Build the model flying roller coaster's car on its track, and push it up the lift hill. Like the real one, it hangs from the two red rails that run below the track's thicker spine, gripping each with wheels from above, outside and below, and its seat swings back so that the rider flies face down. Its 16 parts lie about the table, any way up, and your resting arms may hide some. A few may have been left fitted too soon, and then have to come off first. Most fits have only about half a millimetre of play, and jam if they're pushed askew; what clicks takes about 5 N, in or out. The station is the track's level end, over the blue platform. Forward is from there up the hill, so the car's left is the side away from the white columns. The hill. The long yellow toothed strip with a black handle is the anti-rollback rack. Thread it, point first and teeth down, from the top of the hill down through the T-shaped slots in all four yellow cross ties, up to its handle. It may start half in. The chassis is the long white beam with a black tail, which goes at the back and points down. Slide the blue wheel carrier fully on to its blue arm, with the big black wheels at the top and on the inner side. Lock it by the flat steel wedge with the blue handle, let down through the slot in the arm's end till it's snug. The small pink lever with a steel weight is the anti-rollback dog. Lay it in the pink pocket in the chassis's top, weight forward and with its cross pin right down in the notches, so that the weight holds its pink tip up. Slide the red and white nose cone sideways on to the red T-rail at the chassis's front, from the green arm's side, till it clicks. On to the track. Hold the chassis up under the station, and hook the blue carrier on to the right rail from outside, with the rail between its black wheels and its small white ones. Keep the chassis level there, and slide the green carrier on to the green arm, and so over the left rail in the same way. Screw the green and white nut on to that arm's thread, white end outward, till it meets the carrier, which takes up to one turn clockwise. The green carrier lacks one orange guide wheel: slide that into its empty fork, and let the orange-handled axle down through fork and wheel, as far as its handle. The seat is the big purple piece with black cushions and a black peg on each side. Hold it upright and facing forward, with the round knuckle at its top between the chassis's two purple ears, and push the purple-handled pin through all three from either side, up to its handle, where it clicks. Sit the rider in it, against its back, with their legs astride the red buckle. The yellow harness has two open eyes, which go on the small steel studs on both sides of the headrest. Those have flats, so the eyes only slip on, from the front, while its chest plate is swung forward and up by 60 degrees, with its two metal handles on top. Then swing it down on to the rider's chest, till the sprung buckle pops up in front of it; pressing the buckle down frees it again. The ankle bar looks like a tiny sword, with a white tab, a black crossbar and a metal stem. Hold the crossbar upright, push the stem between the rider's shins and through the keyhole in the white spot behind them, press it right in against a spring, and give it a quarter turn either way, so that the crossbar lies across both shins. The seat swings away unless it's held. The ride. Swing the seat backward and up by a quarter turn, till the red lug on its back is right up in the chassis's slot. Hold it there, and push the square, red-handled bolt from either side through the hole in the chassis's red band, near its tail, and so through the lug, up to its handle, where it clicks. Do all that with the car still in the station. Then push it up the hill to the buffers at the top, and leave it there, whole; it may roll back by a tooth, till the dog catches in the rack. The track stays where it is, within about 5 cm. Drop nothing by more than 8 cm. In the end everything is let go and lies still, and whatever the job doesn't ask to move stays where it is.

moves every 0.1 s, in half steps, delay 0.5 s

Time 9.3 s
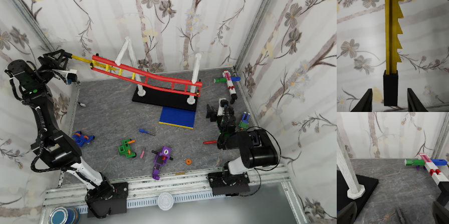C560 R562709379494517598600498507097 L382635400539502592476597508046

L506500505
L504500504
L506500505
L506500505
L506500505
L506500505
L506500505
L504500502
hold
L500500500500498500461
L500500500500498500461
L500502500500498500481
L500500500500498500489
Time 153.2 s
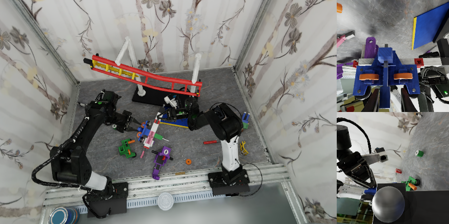C560 R480708359401505489501594533020 L458700341567574501540463584029

R504506498 L502496500
R504506498 L502496500
R524500500496514500490 L486480501
R544496504496530502490 L472464500
R557486511495542506490 L460450498
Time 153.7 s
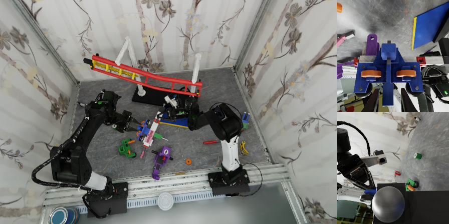C560 R480708360401506491502594534020 L458700340567574501540463584029

R560474521499550510490 L452450496
R560468527501552512490 L469472489494504499500
R560466527501554512490 L485492487492504499500
R562464528501554514490 L497510486490504499500
R564464528501556514490 L499512492492504497500
R566464530501556514490 L498512498494502497500
R568464530503556514490 L498512500494502497500
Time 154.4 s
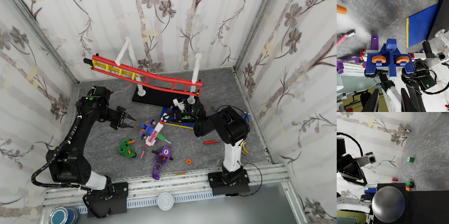C560 R490709359401507513510596527020 L451690342567574505538459583029

R568462530503556514490 L498514500494502499500
R570462530503558514490 L498514500494502499500
R572462530503558514490 L501528490497514506500
R572462528503558514490 L504542480503528514500
R572466526501558514490 L505556470504538520500
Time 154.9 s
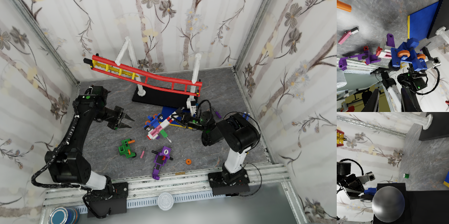C560 R502706360410505544515597520020 L451689340568574503540461583029

R572470522499558514490 L505568464506544527500
R570474520497556514490 L502574460505546531500
R572480520497556512490 L497576462507548533500
R553488519497542510490 L495574463507548533500
R533494515497528508490 L495572465509548533500
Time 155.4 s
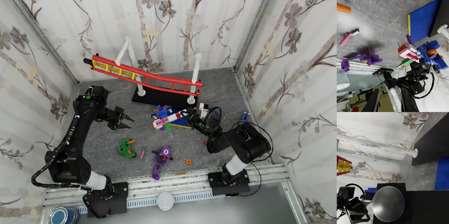C560 R515702363430502571517598514020 L452691339566575500548458577029

R515496509499514506490 L493572467511548533500
R506494505501506506490 L493570469513548533500
R500488502503502506490 L492568471515548533500
R498486502503502506490 L492564473517548532500
R498486502503502506490 L492562473517548532500
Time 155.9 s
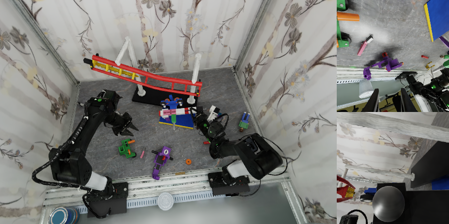C560 R525699365453501588516598508020 L455700331552585488573464558029

R498484500505502507490 L490558475517546530500
R498482502505500508490 L492556477519546530500
R498480502507500509490 L492556477519546530500
R498482500507500509490 L489542487516534523500
R496480500507500509490 L489540491514532523500
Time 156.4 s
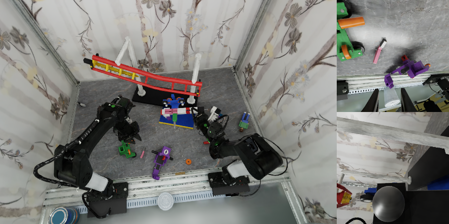C560 R526700366455504589518598505020 L456711324532593481592474531029

R498480502507500509490 L486538495514528521500
R496480502507500509490 L489540489514530521500
R496480502507500509490 L489532491511522517500
R496478502507500509490 L488526495511520517500
R496478502507500509490 L488524499511518515500
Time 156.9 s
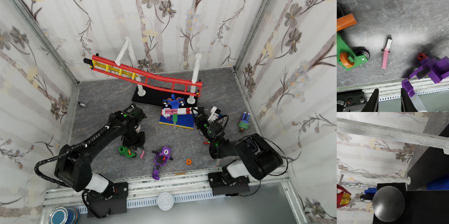C560 R527701365455504589518598504020 L458718318516597483599484505029

R496480502507500507490 L488526495509518517500
R496478502507500507490 L489528493509518517500
R496480502507500507490 L489528493509518517500
R496478502507500509490 L487526493507518515500
R496478502507500509490 L486522497505512512500
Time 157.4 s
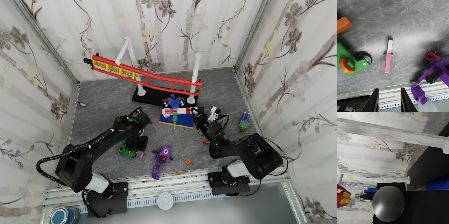C560 R527701365455504589517598504020 L458722316508599486599491492029

R496478502507500509490 L486518501505508510500
R496480502507500509490 L486516501503506510500
R496478502507500507490 L486514501503506508500
R498480502507500507490 L486514499503506508500
R498480502507500507490 L486514499501506508500
